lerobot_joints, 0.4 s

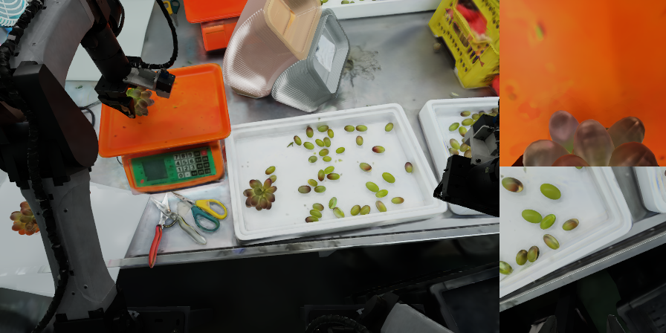R joints -36 78 58 -62 -3 -15, 207 -352 191, 15 -5 -99, -35 -94 -1, 34. L joints 5 141 134 -85 0 104, 464 249 149, -5 -1 -100, -98 17 5, 67. Camera 50 -29 654, 43 3 -90, -1 -100 -4
{"right_j1.pos": -35.9, "right_j2.pos": 77.5, "right_j3.pos": 57.9, "right_j4.pos": -61.7, "right_j5.pos": -2.7, "right_j6.pos": -15.3, "right_grip.pos": 37, "left_j1.pos": 4.8, "left_j2.pos": 141.4, "left_j3.pos": 134.0, "left_j4.pos": -85.4, "left_j5.pos": 0.2, "left_j6.pos": 104.4, "left_grip.pos": 72}

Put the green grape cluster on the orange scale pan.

{"right_j1.pos": -35.9, "right_j2.pos": 77.5, "right_j3.pos": 57.9, "right_j4.pos": -61.7, "right_j5.pos": -2.7, "right_j6.pos": -15.3, "right_grip.pos": 37, "left_j1.pos": 5.9, "left_j2.pos": 141.6, "left_j3.pos": 132.5, "left_j4.pos": -81.9, "left_j5.pos": 0.6, "left_j6.pos": 106.4, "left_grip.pos": 68}
